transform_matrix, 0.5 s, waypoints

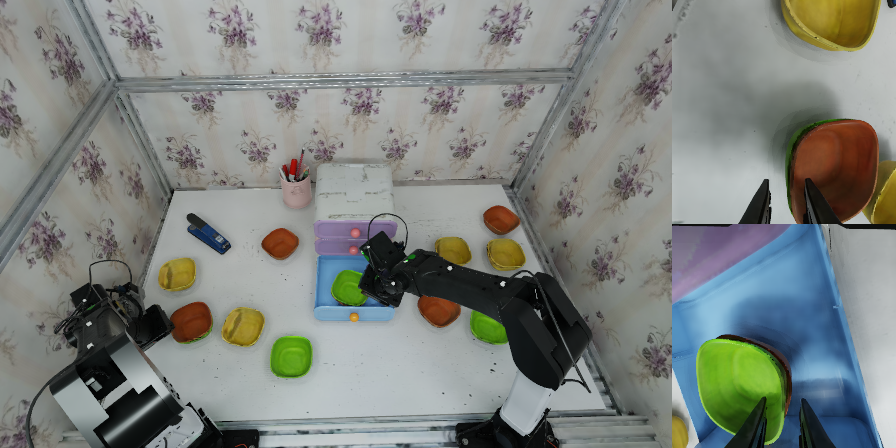R 323 -50 66, 34 23 -91, -35 -87 -35, 27. L 241 439 58, 42 -15 -89, 43 -83 34, 26. Camera -129 51 877, 64 -2 -77, -3 -100 0
right matrix: 0.872 -0.352 0.339 0.323 -0.440 -0.868 0.231 -0.050 0.212 -0.351 -0.912 0.066; gripper: 0.027
left matrix: 0.795 0.433 0.425 0.241 0.533 -0.833 -0.148 0.439 0.290 0.344 -0.893 0.058; gripper: 0.026

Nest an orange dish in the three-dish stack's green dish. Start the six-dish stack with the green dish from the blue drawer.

right matrix: 0.866 -0.361 0.347 0.324 -0.450 -0.864 0.224 -0.051 0.219 -0.350 -0.911 0.065; gripper: 0.026
left matrix: 0.799 0.432 0.418 0.239 0.532 -0.833 -0.155 0.435 0.281 0.346 -0.895 0.054
